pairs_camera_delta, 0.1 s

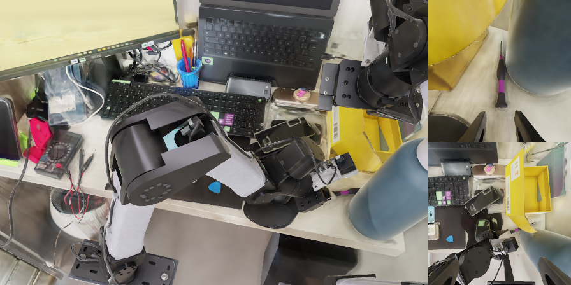R 227 -65 530, 10 11 99, 98 16 -11, 92. L 256 108 745, 79 21 58, 18 82 -54, 33. Camera 715, 0 -55 -83

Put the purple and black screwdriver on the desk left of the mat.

L: position x=+0 y=+0 z=+1 rotation rx=+0.2 ry=+0.0 rz=-0.2 grip=-1
